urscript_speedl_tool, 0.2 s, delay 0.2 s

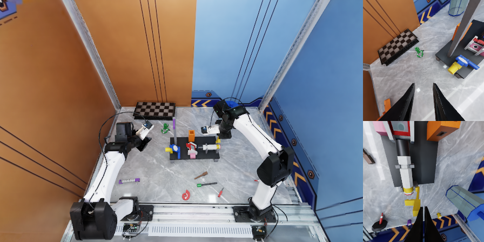R 211 705 487, -2 97 24, -4 -24 97, 2. L -192 691 461, 37 66 65, 75 21 -63, 35. Camera 897, -1 77 64, 100 1 0

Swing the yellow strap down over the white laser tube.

speedl(in_tool([-0.002, -0.041, -0.003, 0.00, 0.00, 0.00]), a=5) # right
rq_move(247) # right
speedl(in_tool([0.000, 0.000, 0.000, 0.00, 0.00, 0.00]), a=5) # left
rq_move(162) # left
